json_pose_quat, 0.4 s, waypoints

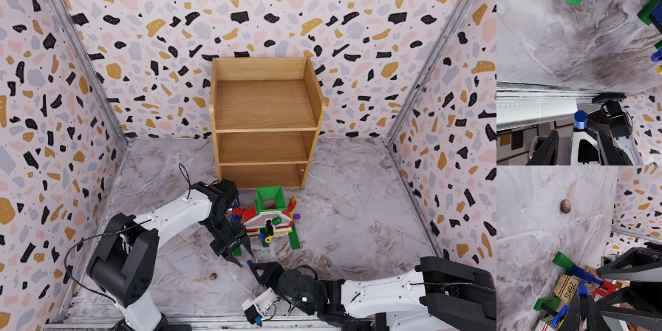R 155 32 102, 59 67 -44, 18 43 89, 5. L 180 61 114, -38 -53 -76, 61 -76 23, 36. Camera -127 69 883, 64 -3 -77, -2 -100 2
{"right": {"position": [0.155, 0.032, 0.102], "rotation": [0.220, 0.241, 0.815, 0.479], "gripper": 0.005}, "left": {"position": [0.180, 0.061, 0.114], "rotation": [0.212, 0.896, 0.272, -0.279], "gripper": 0.036}}

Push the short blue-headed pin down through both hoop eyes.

{"right": {"position": [0.155, 0.032, 0.101], "rotation": [0.220, 0.241, 0.816, 0.478], "gripper": 0.000}, "left": {"position": [0.174, 0.048, 0.098], "rotation": [0.211, 0.899, 0.266, -0.275], "gripper": 0.035}}
